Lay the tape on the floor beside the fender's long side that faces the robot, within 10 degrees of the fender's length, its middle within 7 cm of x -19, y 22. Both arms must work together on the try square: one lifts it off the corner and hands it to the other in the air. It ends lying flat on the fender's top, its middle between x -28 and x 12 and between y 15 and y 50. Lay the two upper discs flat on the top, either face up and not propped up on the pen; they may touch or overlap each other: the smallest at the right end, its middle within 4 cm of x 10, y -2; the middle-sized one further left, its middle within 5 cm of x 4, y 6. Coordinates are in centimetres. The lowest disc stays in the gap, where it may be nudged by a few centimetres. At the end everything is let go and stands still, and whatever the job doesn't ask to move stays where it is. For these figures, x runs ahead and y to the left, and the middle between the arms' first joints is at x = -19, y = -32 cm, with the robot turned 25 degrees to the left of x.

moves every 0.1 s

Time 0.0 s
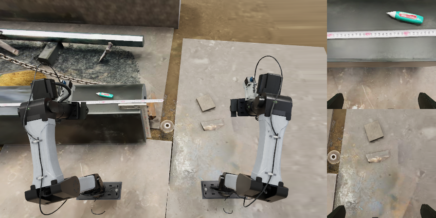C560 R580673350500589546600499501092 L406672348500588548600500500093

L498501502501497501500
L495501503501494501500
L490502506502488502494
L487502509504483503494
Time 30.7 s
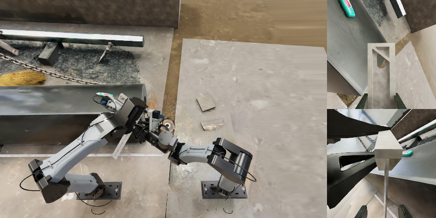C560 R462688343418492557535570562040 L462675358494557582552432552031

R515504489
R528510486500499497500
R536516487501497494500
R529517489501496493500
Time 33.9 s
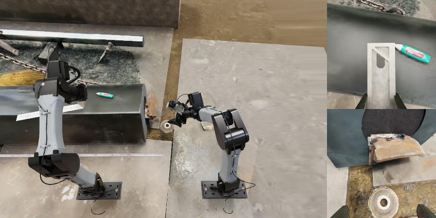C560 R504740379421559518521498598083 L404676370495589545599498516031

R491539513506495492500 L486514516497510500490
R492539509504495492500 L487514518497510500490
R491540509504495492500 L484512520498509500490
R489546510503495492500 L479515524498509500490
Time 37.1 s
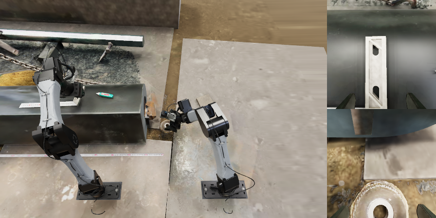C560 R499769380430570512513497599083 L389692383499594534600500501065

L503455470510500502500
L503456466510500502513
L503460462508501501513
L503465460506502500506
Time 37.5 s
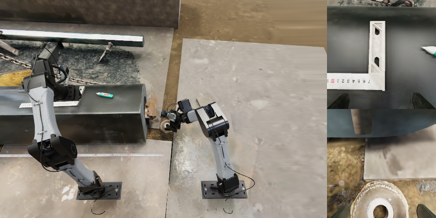C560 R499769380430570512513497599083 L390683374499592539600500503079

L503471470506502501500
L504474475506502501509
L504477476505502501509
L503479476505502501500
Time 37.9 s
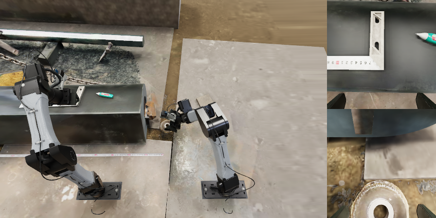C560 R499769380430570511513497599083 L390677365500591541600498503087

L503479479505502502500
L504480482505503502500
L504483487504502502500
L503484488504502502500
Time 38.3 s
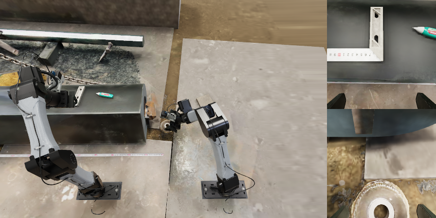C560 R499769380430570511513497599083 L390675361501591542600497503087

L503484488504502502500
L502482487505502502500
L502480486506502502500
L503480487506502503500
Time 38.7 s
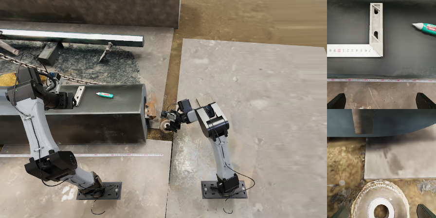C560 R499769380430570511513497599083 L390674358502591542600496503087

L503482489506502503500
L504484492505502503500
L503486493504501502500
L503488494504501502500
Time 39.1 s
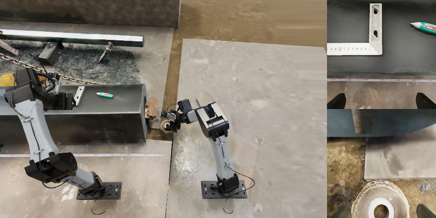C560 R499769380430570511513497599083 L391673357502590543600496502088

L502487495504501503500
L502487495504501503500
L502488496504501503500
L501491497503501502500
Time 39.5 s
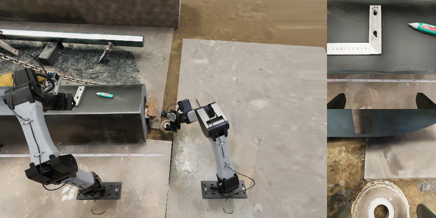C560 R499769380430570511513497599083 L391671356501589545600498502088

L500495499
L499497501
L499498501
hold
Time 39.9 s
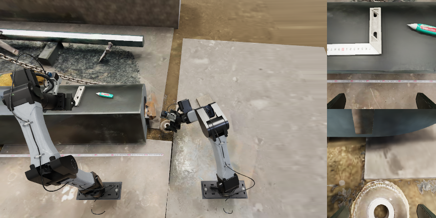C560 R499769380430570511513497599083 L391670356501589546600499501088

hold
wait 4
R501506501499500500500
R502511502498500500500
R502511502
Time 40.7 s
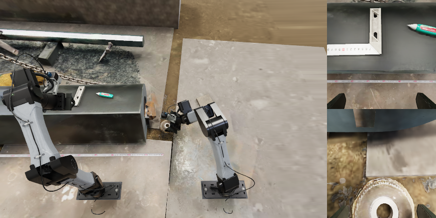C560 R499771379430571510513499599083 L391670356501589546600499501088

R500507503499499500500
R498502506
R499502506500499501500
R499502505
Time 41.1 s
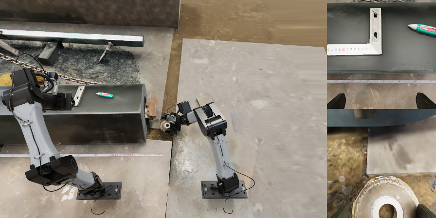C560 R499774378431572508513501599083 L391669356501589546600499501088

R500504503
R501507501499500499500
R502509499498500499500
R502510499
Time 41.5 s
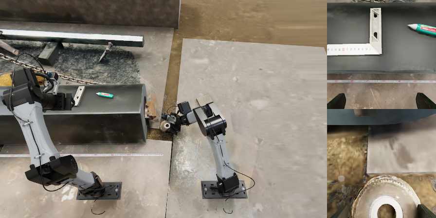C560 R499775378431572508512501599084 L391670356501589546600499501088

R501506501
R501506501
R501506501
R501506501
R501506501
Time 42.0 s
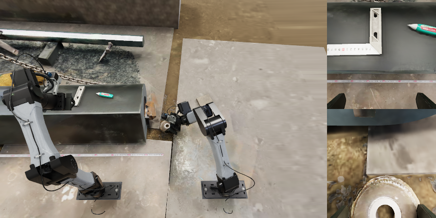C560 R499775378430571508512501599084 L391670356501589546600499501088

R502506500
R503506499
R503506499
R503505499
R503505499
R503505499
R503505499
R503505499
R503505499499500498460
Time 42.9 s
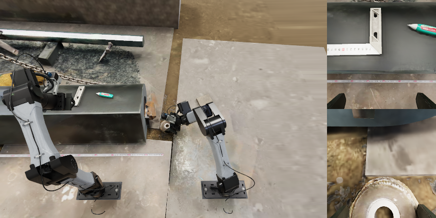C560 R499775379429571507511501599078 L391670356501589546600499501088

R503505499499500498460
R504505500500501498460
R503505500500501498460
R504505499499501498460
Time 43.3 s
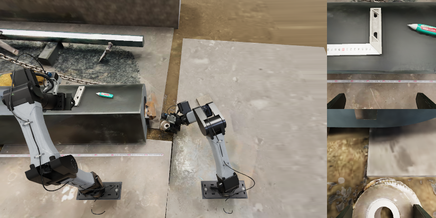C560 R498775378429570506510502599073 L391670356501589546600499501088

R503499502500502498490
R502494505502502499490
R500486508504502500490
R499478511505502500490
R499474512506502501490
R498470514507502501490
R498471514507501501490
R498471513507501501490
R497471513507501502490
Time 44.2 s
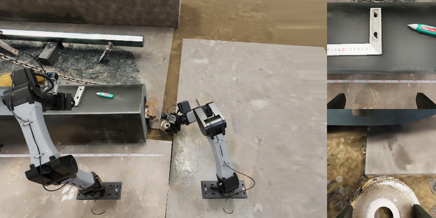C560 R499775379431572507511501599073 L391670356501589546600499501088

R496471512506501502490
R496471512506501503490
R496471512506500503490
R495472511506500504490
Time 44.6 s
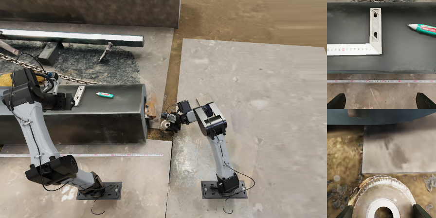C560 R500773380432573510513499599073 L391670356501589546600499501088

R494474509505499504490
R495482505504499504490
R497492502501499503490
R498498498
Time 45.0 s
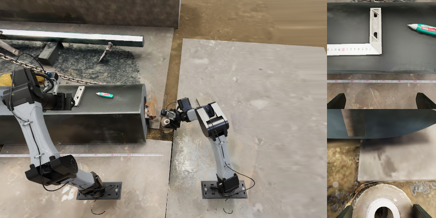C560 R498768383430570513513495599073 L391670356501589546600499501088

R499500497
R499500498
hold
R500501498
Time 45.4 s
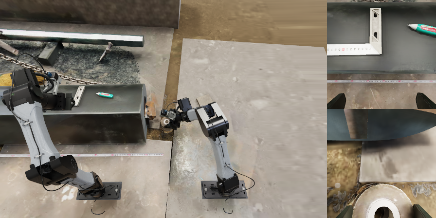C560 R498767382429569512512495599073 L391670356501589546600499501088

hold
R501502499
R501502499
hold
R500502499
R504494498
R507485497
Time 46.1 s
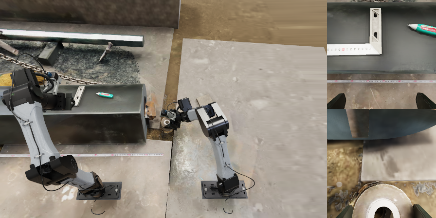C560 R499768381430570510512498599073 L391670356501589546600499501088

R512466496
R514448500504500501490
R512433502505501502490
R509428501505502502490
